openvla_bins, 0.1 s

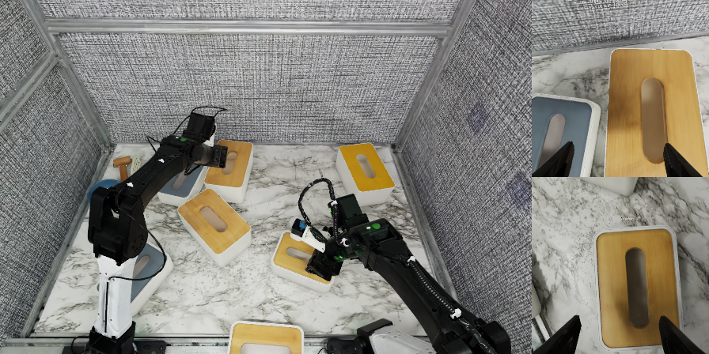R 126 210 800, -41 41 81, 45 -69 57, 73. L -177 -68 995, 9 0 100, 99 12 -9, 79. Camera 881, 1 -63 -77

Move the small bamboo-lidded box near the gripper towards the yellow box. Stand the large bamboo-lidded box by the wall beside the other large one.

128 130 129 128 128 127 198 128 128 128 128 128 128 215
